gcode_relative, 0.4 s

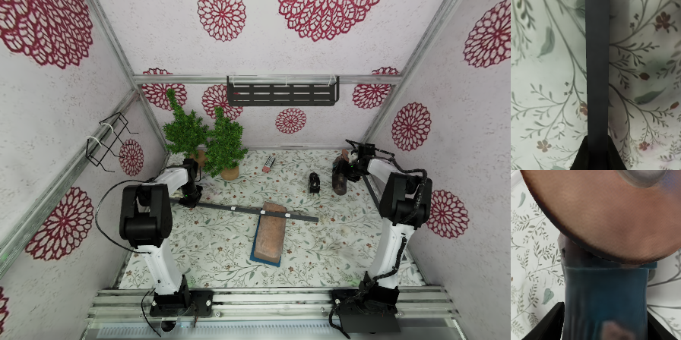R 536 -376 42, 49 18 -85, -28 -89 -35, 67. L 369 335 35, 4 10 -99, 97 -24 1, 14. Camera -56 59 795, 63 0 -77, -1 -100 0

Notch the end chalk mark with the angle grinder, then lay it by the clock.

T1 G91 G1 X4.6 Y0.8 Z9.4 A-0.3 B-1.6 C0.2 S26.8
T2 G91 G1 X0.0 Y0.0 Z0.0 A0.0 B0.0 C0.0 S0.0
